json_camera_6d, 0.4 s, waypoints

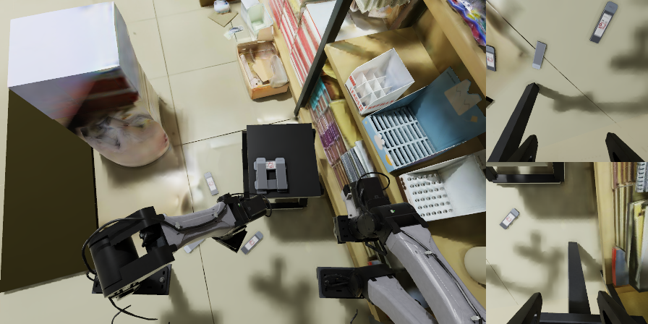R 292 195 746, 0 34 94, 100 -4 2, 56. L -62 232 810, -14 50 86, 89 43 -11, 69. Camera 1158, 0 -33 -94
{"right": {"position": [0.292, 0.195, 0.746], "rotation": [-0.046, -0.940, 0.337, 0.999, -0.044, 0.016], "gripper": 0.056}, "left": {"position": [-0.062, 0.232, 0.810], "rotation": [0.424, -0.753, 0.503, 0.895, 0.434, -0.106], "gripper": 0.069}}

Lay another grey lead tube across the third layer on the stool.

{"right": {"position": [0.292, 0.195, 0.746], "rotation": [-0.046, -0.940, 0.339, 0.999, -0.044, 0.016], "gripper": 0.056}, "left": {"position": [-0.134, 0.283, 0.944], "rotation": [0.634, -0.715, 0.295, 0.773, 0.600, -0.206], "gripper": 0.070}}
